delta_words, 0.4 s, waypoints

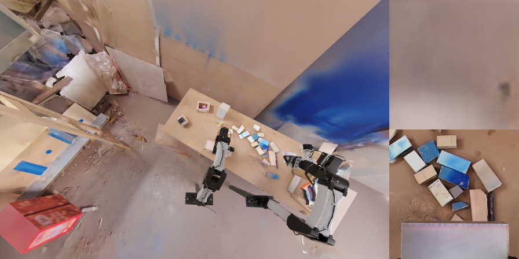R 608 771 65, 1 87 48, 99 5 -12, 77. L 193 983 161, 7 100 -4, -29 -2 -96, 90. Camera 1058, 1 95 31, 100 -1 0

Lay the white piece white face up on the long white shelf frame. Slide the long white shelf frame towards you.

R right 0 tipaway 0 close 41 L right 1 up 2 tipaway 5 cw 1 tipleft 14 open 1
